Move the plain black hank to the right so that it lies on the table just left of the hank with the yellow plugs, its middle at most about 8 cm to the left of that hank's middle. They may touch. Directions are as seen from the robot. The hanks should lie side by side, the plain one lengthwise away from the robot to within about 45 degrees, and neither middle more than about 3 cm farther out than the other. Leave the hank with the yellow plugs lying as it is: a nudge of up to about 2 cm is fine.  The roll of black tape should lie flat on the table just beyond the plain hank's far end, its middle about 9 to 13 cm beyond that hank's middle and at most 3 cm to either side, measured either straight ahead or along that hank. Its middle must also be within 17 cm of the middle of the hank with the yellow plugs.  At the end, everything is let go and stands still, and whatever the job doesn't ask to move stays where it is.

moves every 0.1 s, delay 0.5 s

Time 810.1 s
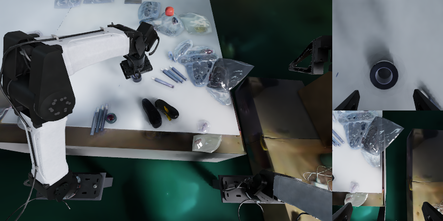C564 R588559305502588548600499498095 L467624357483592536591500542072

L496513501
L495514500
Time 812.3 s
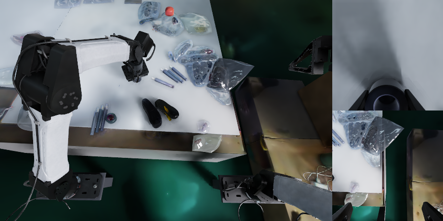C564 R588559305502588548600499498095 L464634361483592535591501542048

L510467479
L515458468
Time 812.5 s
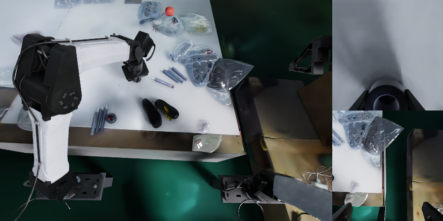C564 R588559305502588548600499498095 L464634361483592535591501542048

L521457460
L524461457504499498490
L517472465504498499490
L510487470503497500490
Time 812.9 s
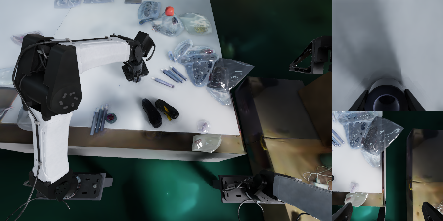C564 R588559305502588548600499498095 L464634359482593533591503542048

L507495476504496501490
L506498478504496500490
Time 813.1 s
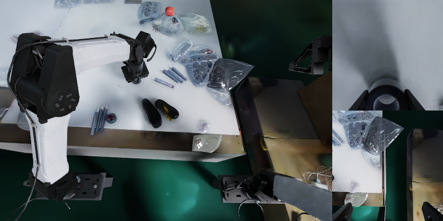C564 R588559305502588548600499498095 L469628352483593533591502540048

L505491489506497499490
L506489498507498498490
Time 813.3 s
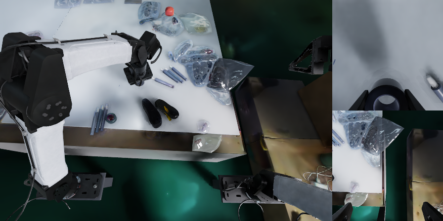C564 R588559305502588548600499498095 L473626345484593533592502539048

L505489504508498498490
L503493504507498498490
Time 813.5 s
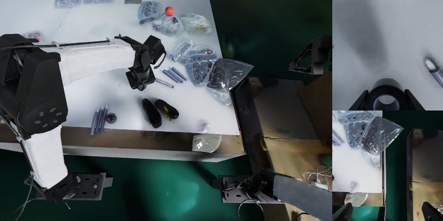C564 R588559305502588548600499498095 L473628341483594531592504540048

L502494502506498499490
L503492502506499499490
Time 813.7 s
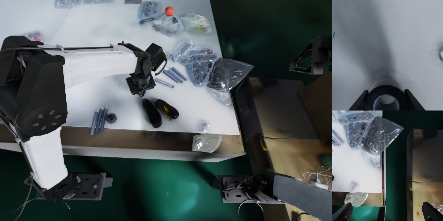C564 R588559305502588548600499498095 L473631337481594529591506541048

L503493503506499500490
L503494503505499500490
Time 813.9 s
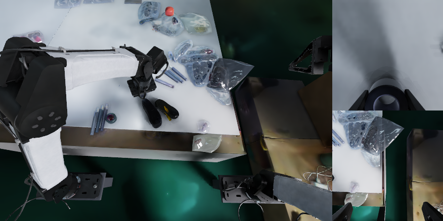C564 R588559305502588548600499498095 L474632338482594530591504541048

L502495503505499500490
L501497502504499500490
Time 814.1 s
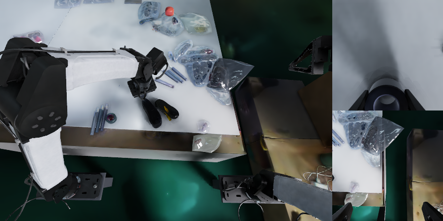C564 R588559305502588548600499498095 L473633337482593531591503542048

L500498501504499501490
L501497501504499501490
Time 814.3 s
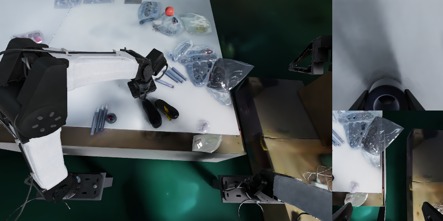C564 R588559305502588548600499498095 L474634338483593531591503542048

L500497500503499501490
L500496500
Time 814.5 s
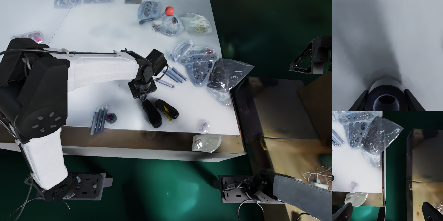C564 R588559305502588548600499498095 L474634338483593533591502542048

L500496499
L500496499
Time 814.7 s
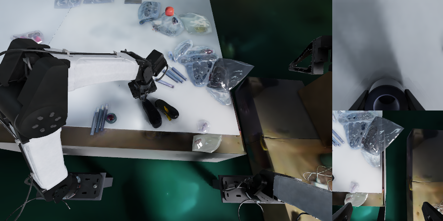C564 R588559305502588548600499498095 L474634338483593533591501542048

L500496499
L500496499
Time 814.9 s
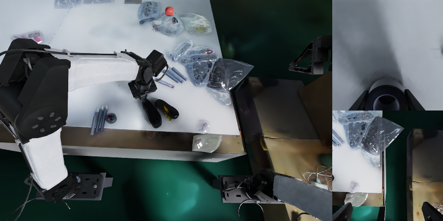C564 R588559305502588548600499498095 L474634338483593534591501542048

L500496499
L500497499
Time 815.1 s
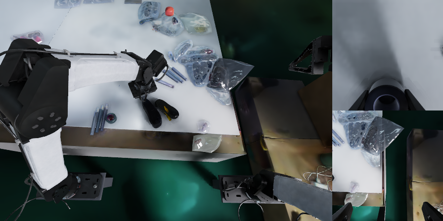C564 R588559305502588548600499498095 L474634338483592534591501542048

L500497499
L500497499
L500497499
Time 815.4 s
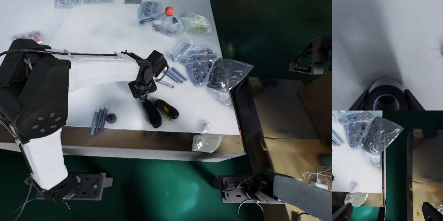C564 R588559305502588548600499498095 L474634338482592535590501543048

L500497500
L500497500
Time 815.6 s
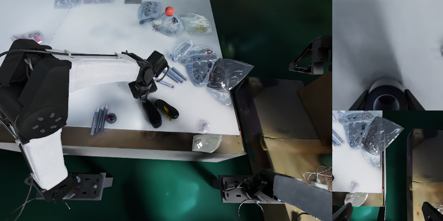C564 R588559305502588548600499498095 L474634338482592535590501543048

L501497500
L501497501
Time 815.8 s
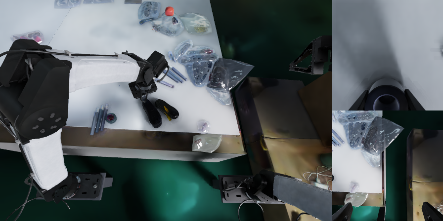C564 R588559305502588548600499498095 L474634338482592535590501543048

L501497501
L501497501
L501498501
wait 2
L501499501500500500515
L501499501500500500515
L501499501500500500512
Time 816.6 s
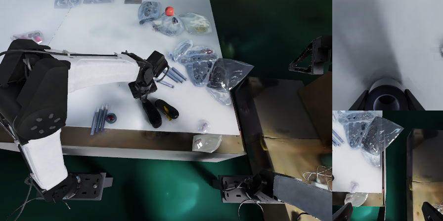C564 R588559305502588548600499498095 L474634338482592535590501543048

L501498501
L501483502
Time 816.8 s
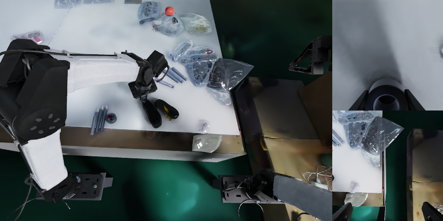C564 R588559305502588548600499498095 L474634338482592535590501543048

L501468502
L491449496
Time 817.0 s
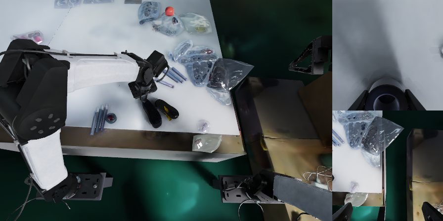C564 R588559305502588548600499498095 L474634338482592535590501543061

L480439489
L464445479499500500509
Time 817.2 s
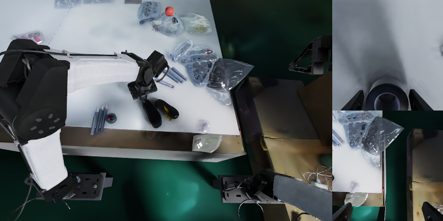C564 R588559305502588548600499498095 L474633338482592535590502543061

L455457474498501501509
L459480477496500502511
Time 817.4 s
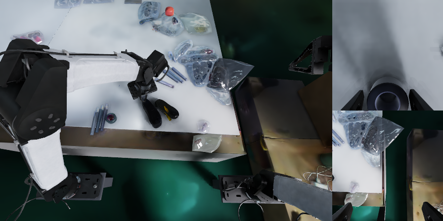C564 R588559305502588548600499498095 L474631338481592535590502543061

L470498481494501503506
L485508488494502503500
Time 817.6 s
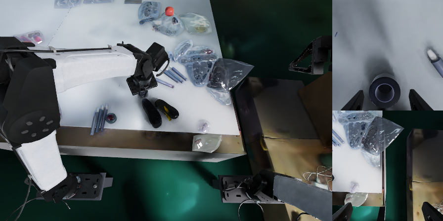C564 R588559305502588548600499498095 L474620338484591537590499543061

L489511490494502502500
L489507491496501501500
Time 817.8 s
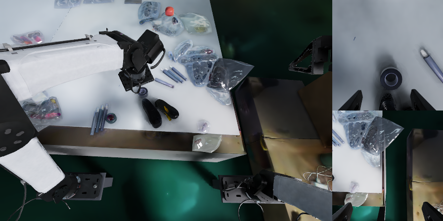C564 R588559305502588548600499498095 L468609335485590541590495543069

L489504493
L489502493
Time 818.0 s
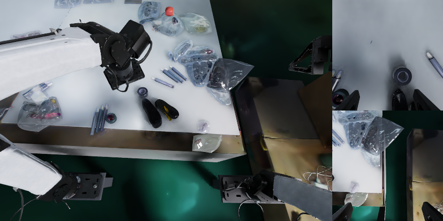C564 R588559305502588548600499498095 L462605332484590540590496544075

L491504495
L493506496497500501500
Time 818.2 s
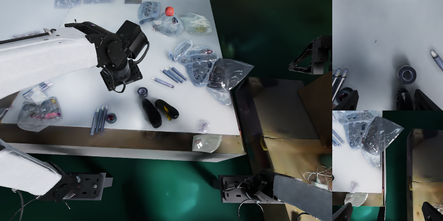C564 R588559305502588548600499498095 L461606331483591538590499543075

L495508497497500501500
L496508497497500501500
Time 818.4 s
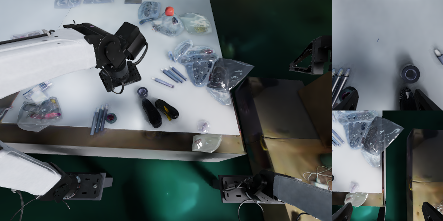C564 R588559305502588548600499498095 L460606330483591538590499543075

L497508497497500501500
L496508497497500501500
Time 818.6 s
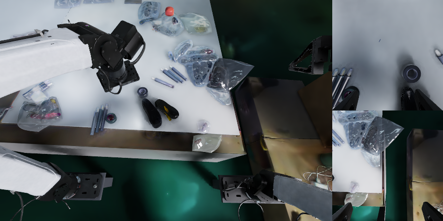C564 R588559305502588548600499498095 L459605330483591538590499543075

L497508498
L498507498
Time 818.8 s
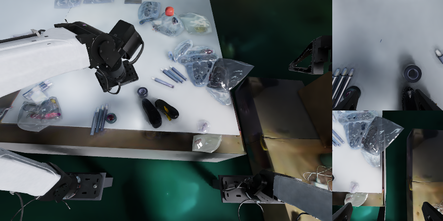C564 R588559305502588548600499498095 L458605329483591538590499543075

L500504499
L500504500
L500503500
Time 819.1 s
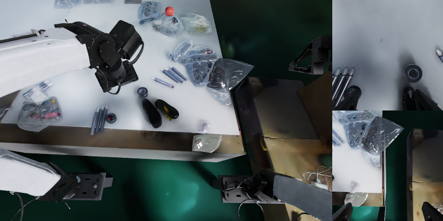C564 R588559305502588548600499498095 L458605329483591537590499543075

L500503500
L500503500
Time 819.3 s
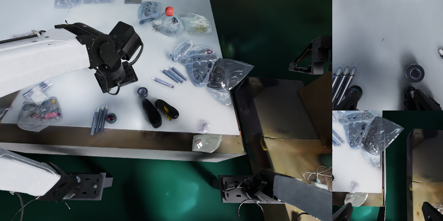C564 R588559305502588548600499498095 L457606329483591536590500543075

L500503500
L500502500
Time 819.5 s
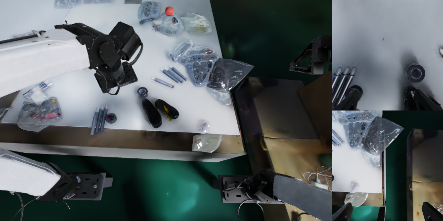C564 R588559305502588548600499498095 L457606329483592536590500543075

hold
hold
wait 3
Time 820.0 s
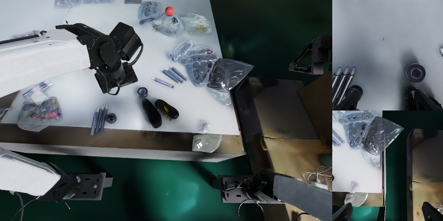C564 R588559305502588548600499498095 L457606329482592536590501543075

hold
hold
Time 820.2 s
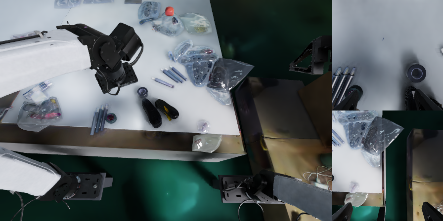C564 R588559305502588548600499498095 L457607329482592536590501543075

hold
hold
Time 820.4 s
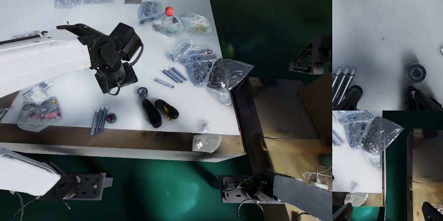C564 R588559305502588548600499498095 L457607329482592536590501543075

hold
hold
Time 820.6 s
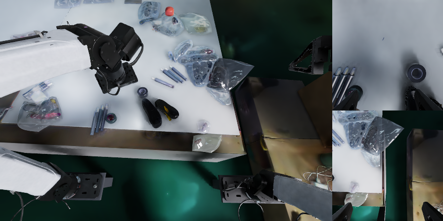C564 R588559305502588548600499498095 L457607329482592536590501543075

hold
hold
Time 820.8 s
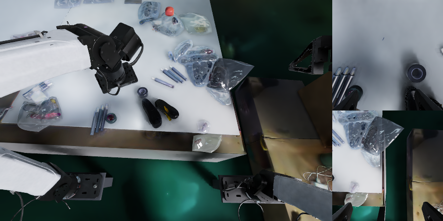C564 R588559305502588548600499498095 L457607329482592536590501543075

hold
hold
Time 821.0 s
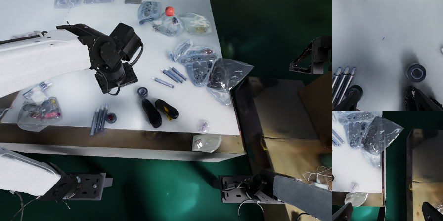C564 R588559305502588548600499498095 L457607329482592536590501543075

done
